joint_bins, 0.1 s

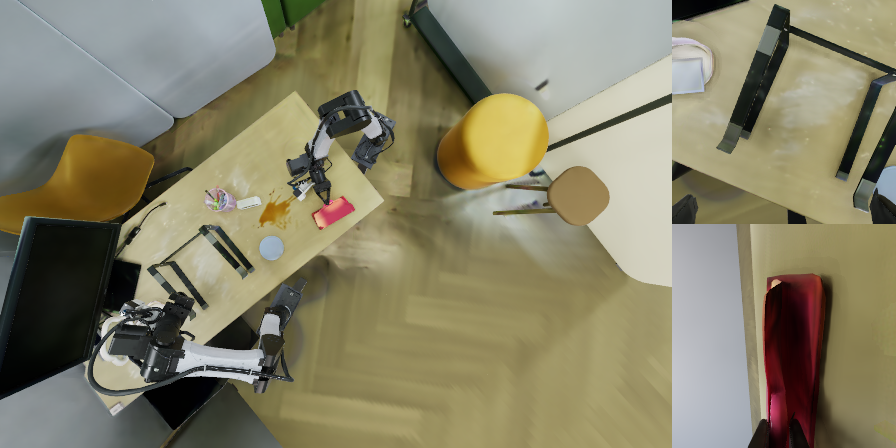R joints 52 113 42 -8 -66 8, 55 -77 30, -67 63 -39, 35 -19 -92, 10. L joints 11 77 99 -85 6 11, 274 442 322, 46 0 -89, -1 -100 -1, 92. Camera -45 27 1145, 2 -4 -100, -88 -48 0

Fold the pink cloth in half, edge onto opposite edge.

128 128 128 129 128 128 64 128 128 128 128 128 128 255
